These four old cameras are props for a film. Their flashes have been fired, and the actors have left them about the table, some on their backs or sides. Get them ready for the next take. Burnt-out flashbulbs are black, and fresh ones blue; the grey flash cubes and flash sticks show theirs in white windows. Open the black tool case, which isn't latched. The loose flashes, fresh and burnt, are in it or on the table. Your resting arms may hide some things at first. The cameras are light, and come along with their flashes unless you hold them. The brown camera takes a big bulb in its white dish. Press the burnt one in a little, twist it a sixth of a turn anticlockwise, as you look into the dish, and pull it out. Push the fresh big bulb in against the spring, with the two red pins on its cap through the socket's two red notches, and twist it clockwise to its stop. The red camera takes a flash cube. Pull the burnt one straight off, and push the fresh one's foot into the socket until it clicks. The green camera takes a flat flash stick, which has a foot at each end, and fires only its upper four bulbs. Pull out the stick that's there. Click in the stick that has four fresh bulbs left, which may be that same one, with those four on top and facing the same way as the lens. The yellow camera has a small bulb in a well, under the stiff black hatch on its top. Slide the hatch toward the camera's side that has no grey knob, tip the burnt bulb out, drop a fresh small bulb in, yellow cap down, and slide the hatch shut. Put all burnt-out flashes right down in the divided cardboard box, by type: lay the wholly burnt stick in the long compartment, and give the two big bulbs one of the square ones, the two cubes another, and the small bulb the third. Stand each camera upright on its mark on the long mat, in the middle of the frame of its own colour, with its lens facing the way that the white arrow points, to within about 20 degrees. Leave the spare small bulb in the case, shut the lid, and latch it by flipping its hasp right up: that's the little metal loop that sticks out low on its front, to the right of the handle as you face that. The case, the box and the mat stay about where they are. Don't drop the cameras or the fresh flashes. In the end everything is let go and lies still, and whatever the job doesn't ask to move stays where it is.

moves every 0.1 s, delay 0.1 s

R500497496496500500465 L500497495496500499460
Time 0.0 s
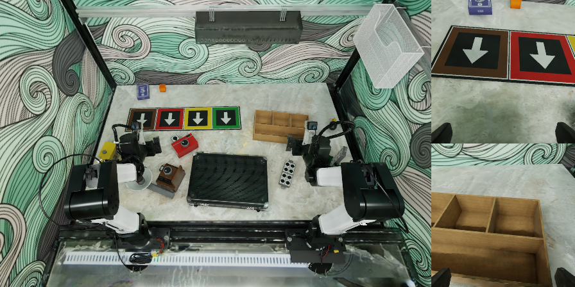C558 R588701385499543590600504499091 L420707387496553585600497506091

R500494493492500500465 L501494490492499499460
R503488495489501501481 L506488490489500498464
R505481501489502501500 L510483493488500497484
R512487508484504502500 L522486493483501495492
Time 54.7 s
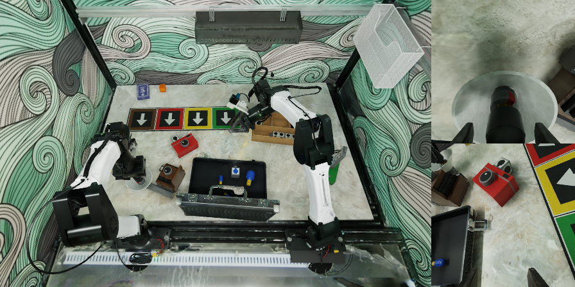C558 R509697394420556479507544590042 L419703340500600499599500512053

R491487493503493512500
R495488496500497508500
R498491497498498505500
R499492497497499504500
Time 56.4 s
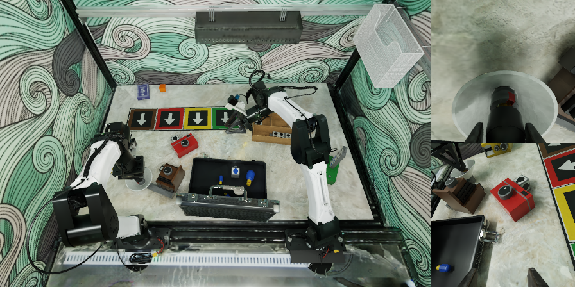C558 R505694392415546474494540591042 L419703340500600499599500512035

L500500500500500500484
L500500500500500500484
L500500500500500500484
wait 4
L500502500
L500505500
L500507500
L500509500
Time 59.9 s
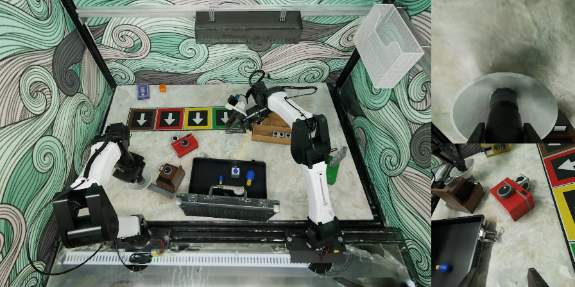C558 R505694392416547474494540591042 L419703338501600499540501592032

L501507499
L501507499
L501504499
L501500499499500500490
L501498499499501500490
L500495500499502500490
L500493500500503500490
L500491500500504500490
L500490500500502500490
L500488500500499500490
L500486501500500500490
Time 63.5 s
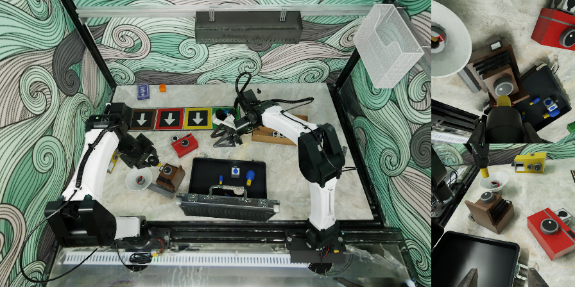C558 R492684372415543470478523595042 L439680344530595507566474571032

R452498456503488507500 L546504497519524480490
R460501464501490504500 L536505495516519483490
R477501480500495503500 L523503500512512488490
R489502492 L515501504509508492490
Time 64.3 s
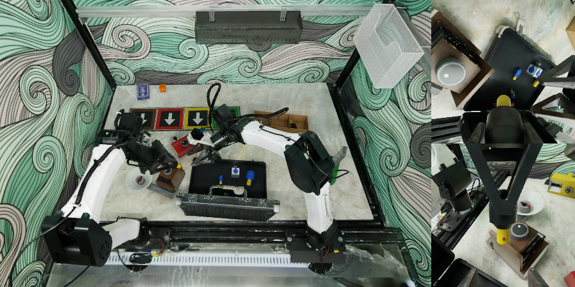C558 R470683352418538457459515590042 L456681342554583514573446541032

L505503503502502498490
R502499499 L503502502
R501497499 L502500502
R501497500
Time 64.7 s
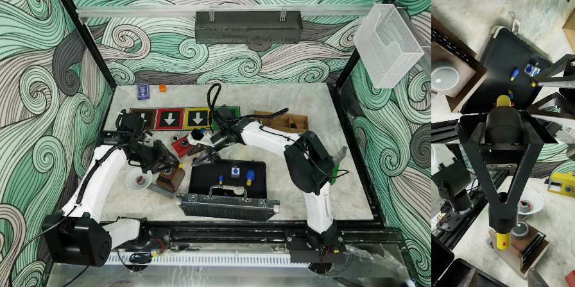C558 R470684352418538457460515590042 L457681343556582514573443539032

R501497500
R501497500
R501497500
R501497499
R500497499
R500497499
R500497499
R500497500
R500497499
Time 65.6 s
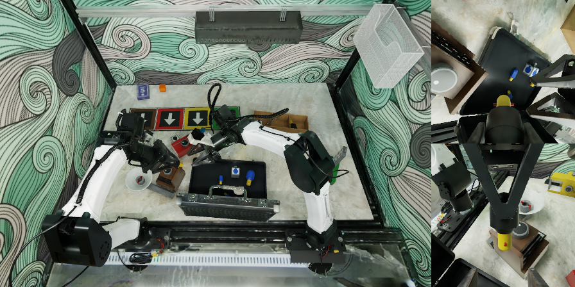C558 R471684352418538457459516590042 L457681343556581515573443538032

R500497500
R500497500
R500498500
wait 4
R496500500
R492500501500501501500
R488502499
R484504498500502501500
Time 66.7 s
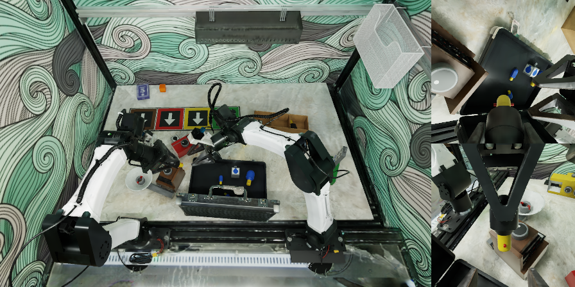C558 R470683353418537457460516590042 L457681343556582514573443538032

R482509495
R480513492
R480516493499502498500
R480519495499502497500
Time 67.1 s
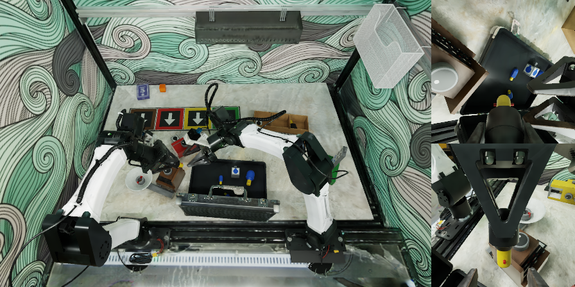C558 R466682351417535457459515590042 L457681343556582514573443538032

R482522496499502496500
R484524497499502496500
R486526498499502496500
R487526499499502496500
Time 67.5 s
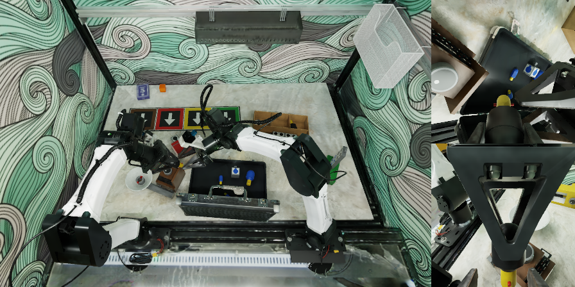C558 R462682348417534456459515590042 L457681343556582514573443538032

R490525501499502496500
R492525502499502496500
R493524503500502496500
R494524503500502496500
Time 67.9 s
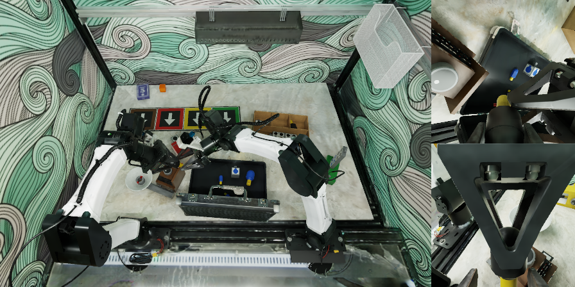C558 R461682347417534456459515590042 L457681343556582514573443538032

R494523502500502496500
R494523502500502496500
R495520501499502496500
R497513501
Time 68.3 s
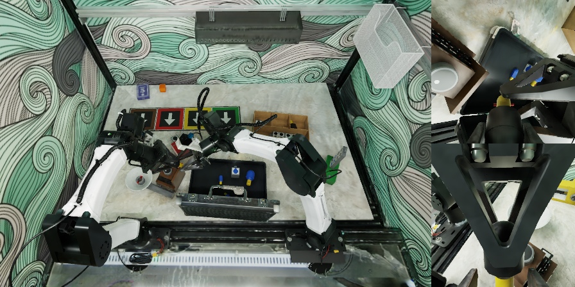C558 R460686348417536457460516590042 L457681343556582514573443538032

R499505501
hold
hold
hold
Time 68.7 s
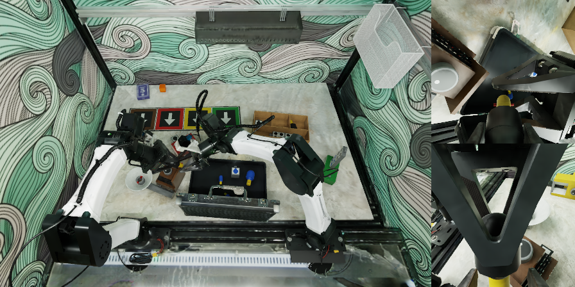C558 R459688348417537458462517591042 L457682343556582514573443538032

hold
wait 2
R500499499500500500464
R500499499500500500464
R500499499500500500483
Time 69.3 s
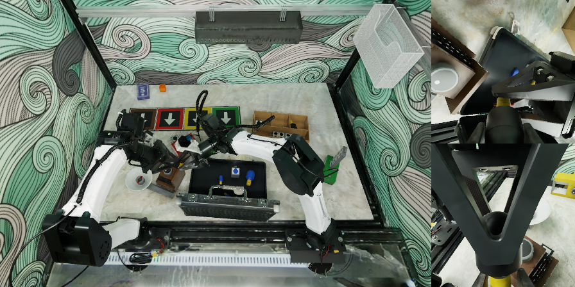C558 R460689348417537458461518591020 L457682343556582515573443538032

R500499501501500500491 L501499498
R500499501501500500491 L501499498
R500499501501500500491 L501499498
L500499498
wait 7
R500499502
R500499502
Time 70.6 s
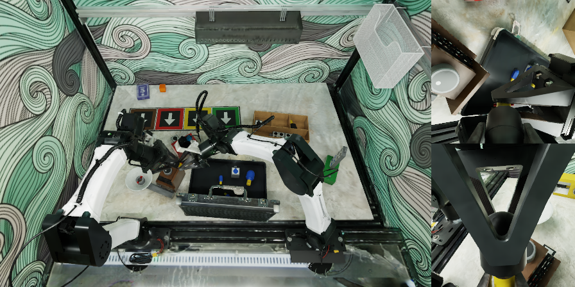C558 R460689347418537457461517590016 L457682343555582515573444538032

hold
hold
L501499500500501499520
L501499500500501499520
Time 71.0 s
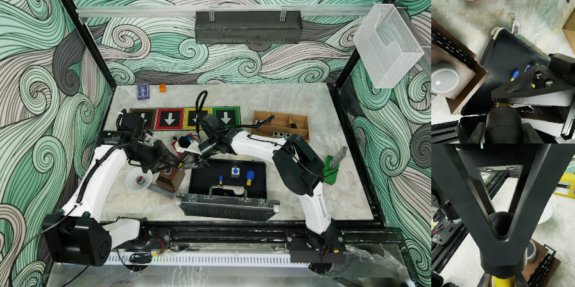C558 R460689347418538457461517590016 L457682343556582514573444538034

L501499500501500499515
R499497499 L499500504
R499496498 L498501505503499502500
R499496498 L498501505502499502500
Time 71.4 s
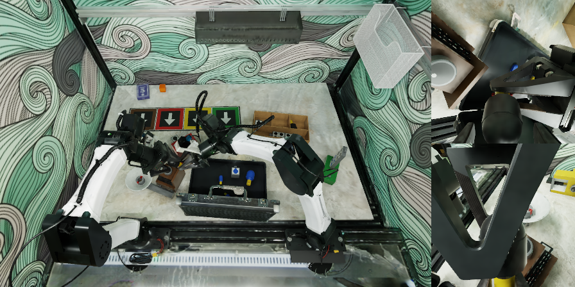C558 R460689348418539459462517591016 L458681342558581512572443539051

R500497498 L498501504
R500497498 L497501503
R500498497 L496500501
R500498497 L496499499
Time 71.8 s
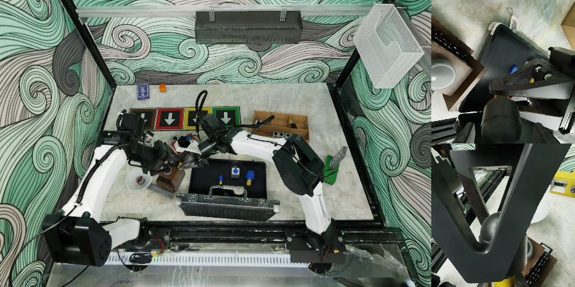C558 R460689348418539458462517591016 L458681342557581513572443538051

R500499498 L496497497499500501500
L494495496
R501501500499501499490 L492492495
R501504501 L491487496
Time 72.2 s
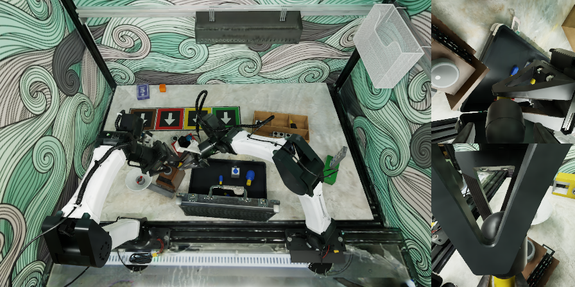C558 R460688348418538457461517590016 L457681342557581514573443539051

R512505514498507495490 L491485494499502500500
R523506527498512492490 L492484491498503500500
R541507544496520487490 L490482493498502500500
R555508555495526483490 L489479497500501499500
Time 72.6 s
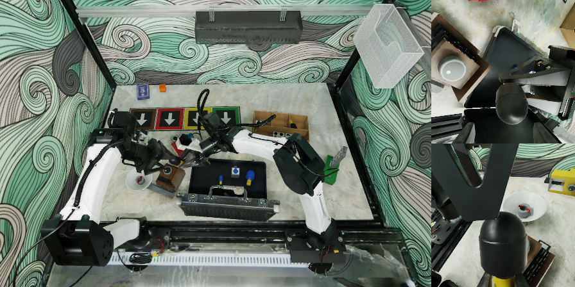C558 R461689350417538459463519591016 L454677342556582515573443538051

R566506555494530480490 L492485499
R570504551494531478490 L497492497
R575505542491532476490 L502497495497502498500
R578509537489533474490 L502498496497502498500
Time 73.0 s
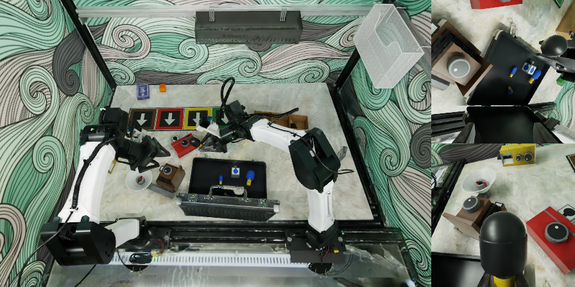C558 R482691371415550482497529596016 L450673342555582517573443538051

R583511532486535472490 L502497498498501498500
R585511528485535472490 L502497499498501498500
R587507525485536473490 L502497499
R587501525487536474490 L501498499
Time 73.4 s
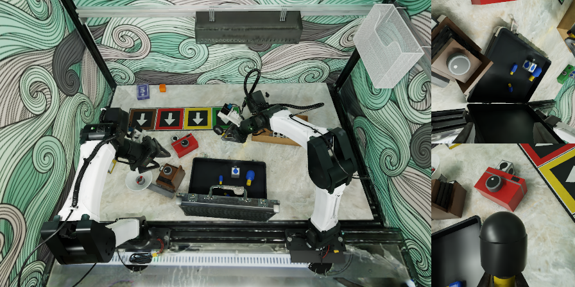C558 R507694383426568501536538585016 L451673341555582515573444538051

R586494526489536476490
R586490526491536477490
R588491524492537478490
R589493522492537479490
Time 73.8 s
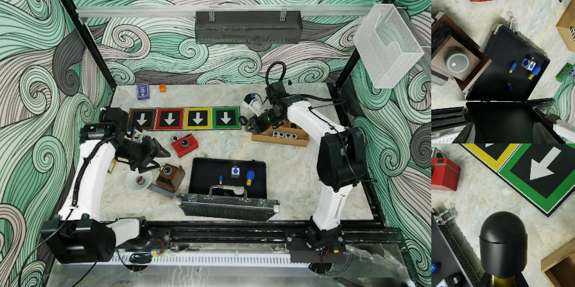C558 R533694392444582516570536562016 L451672341556581514573443538051

R590497520492537480490
R591500519493536480490
R590509516492536480490
R590520513490535480490
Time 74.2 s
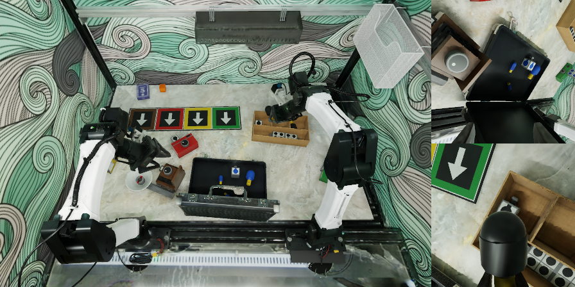C558 R557691399463589527590527534016 L451672341556581514573443538051

R585529508488533481490
R581532504488531482490
R568528500490526484490
R557523498491521486490
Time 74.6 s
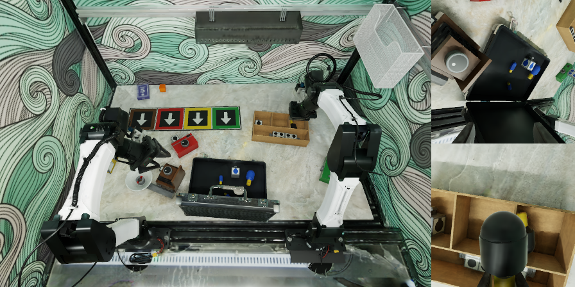C558 R584698403487595527599515497016 L451672341556581514573443538051

R537513496494513490490
R523506495496508492490
R514503494497504494490
R511502494497503494490
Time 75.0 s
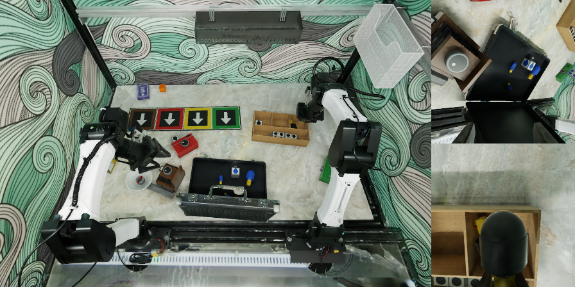C558 R593702403495597525598509484016 L451672341556581514573443538051

R510502494497502494490
R511502494497502494490
R509502494497502495490
R506501495498501497490
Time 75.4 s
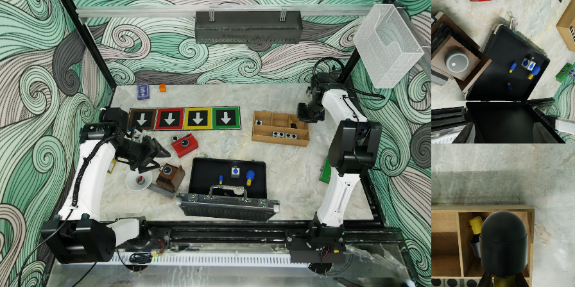C558 R595702403498597524598506483016 L451672341556581514573443538051

R504501497
R502501498
hold
hold
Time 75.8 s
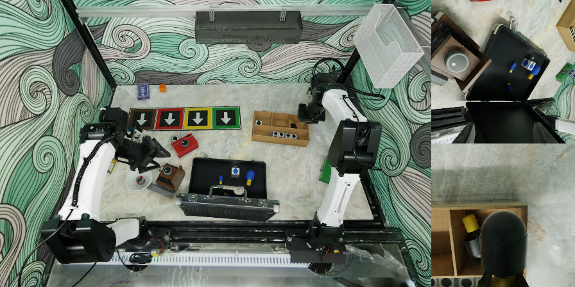C558 R596702402501597522598503482016 L451672341556581514573443538051

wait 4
R499505500501499501490
R500510500502498501490
R500515499502498502490
R500514500503498501490
R499511504504498501490
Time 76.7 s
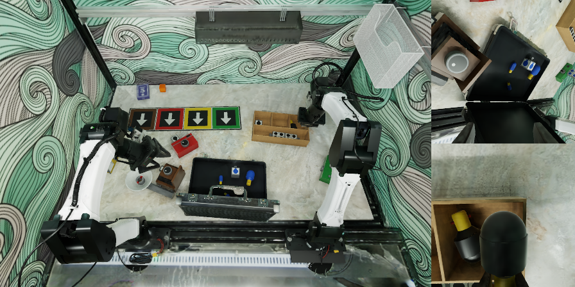C558 R597706400501598520598503482016 L451672341556581514573443538051

R498510505504498501490
R498509509505498501490
R498512510504498501490
R498515505
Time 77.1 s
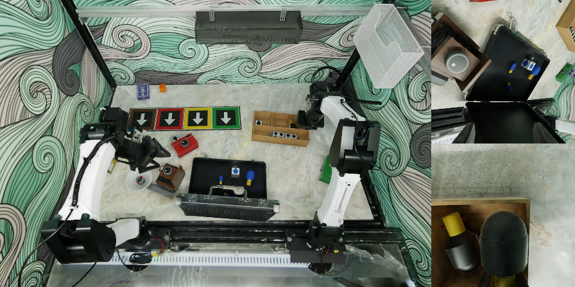C558 R597710400500598521598503482016 L451672341556581514573443538051

R498519499500499501490
R497517498
R497515497
R497515497
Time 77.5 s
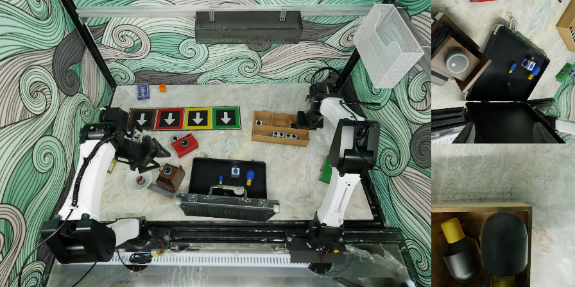C558 R597711401501597524598504482016 L451672341556581514573443538051

R497515497
R497515497
R497515497
R497515497
R497515497
R498503494497499501490
R498492490495499501490
R498480494497499501490
R497469499500499501490
R497473501
R498480502
